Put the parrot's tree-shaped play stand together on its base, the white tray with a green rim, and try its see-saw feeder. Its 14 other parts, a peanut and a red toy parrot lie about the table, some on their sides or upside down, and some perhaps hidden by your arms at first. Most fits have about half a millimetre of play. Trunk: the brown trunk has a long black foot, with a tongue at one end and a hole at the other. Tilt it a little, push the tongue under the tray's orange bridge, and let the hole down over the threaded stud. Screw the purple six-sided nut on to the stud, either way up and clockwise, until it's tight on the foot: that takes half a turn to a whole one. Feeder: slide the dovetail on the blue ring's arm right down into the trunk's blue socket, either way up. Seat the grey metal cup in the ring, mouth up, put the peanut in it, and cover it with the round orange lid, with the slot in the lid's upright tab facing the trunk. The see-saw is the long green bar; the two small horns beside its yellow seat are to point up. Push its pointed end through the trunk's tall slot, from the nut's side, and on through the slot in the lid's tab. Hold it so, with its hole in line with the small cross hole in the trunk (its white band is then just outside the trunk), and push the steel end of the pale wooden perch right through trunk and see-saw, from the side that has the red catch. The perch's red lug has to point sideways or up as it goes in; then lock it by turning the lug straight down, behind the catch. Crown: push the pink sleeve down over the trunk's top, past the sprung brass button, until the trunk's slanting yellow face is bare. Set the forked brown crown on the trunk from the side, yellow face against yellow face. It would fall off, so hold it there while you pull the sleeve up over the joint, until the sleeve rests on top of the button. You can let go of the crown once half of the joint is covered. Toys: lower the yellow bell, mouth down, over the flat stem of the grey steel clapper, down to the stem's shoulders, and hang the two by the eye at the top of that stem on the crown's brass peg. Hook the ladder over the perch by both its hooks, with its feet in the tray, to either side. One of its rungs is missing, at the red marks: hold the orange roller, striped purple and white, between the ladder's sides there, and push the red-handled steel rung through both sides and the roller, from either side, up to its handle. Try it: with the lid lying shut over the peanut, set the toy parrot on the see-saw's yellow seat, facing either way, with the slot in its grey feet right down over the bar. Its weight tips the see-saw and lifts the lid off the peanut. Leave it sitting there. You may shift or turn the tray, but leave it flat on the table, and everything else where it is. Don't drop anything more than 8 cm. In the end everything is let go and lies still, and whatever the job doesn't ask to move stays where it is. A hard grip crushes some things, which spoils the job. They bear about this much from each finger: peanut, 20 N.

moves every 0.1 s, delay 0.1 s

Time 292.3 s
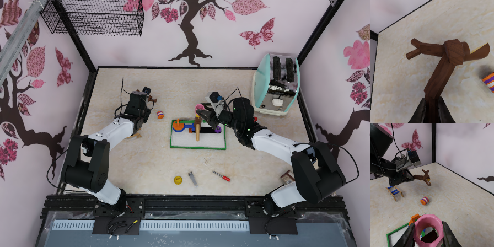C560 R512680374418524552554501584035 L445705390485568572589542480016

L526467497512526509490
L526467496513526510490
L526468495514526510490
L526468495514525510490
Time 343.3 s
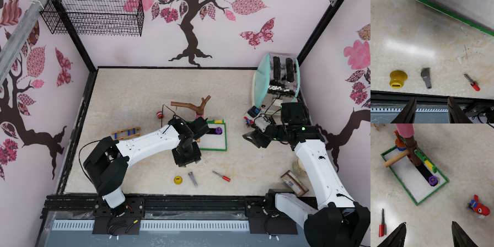C560 R561686350449575542564501577060 L504709323518597486594488533042

L493517491497492511500
L494516491497494510500
L494516493497495509500
L494516493497496509500
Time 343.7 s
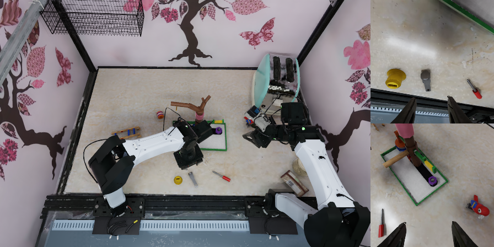C560 R561686350449574543564500577060 L505712322514598486592493539042

L494516493498496509500
L494515492498496508500
L493512493498497507500
L491510494498498507500
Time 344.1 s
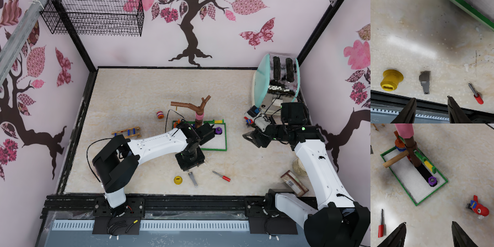C560 R561686351449574543564500577060 L506714321513598485591495542042

L489510494498498508500
L488510494498499508500
L488510493498499508500
L489509493497499507500
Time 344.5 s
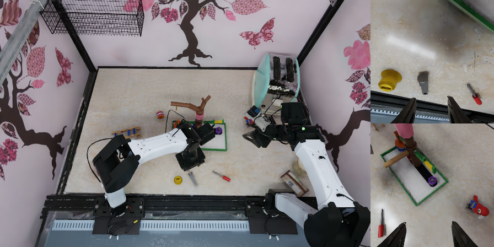C560 R561686351449574543564500577060 L507715322513598486590495543042

L489508493497499507500
L490506494497499506500
L491504495498500504500
L494502496
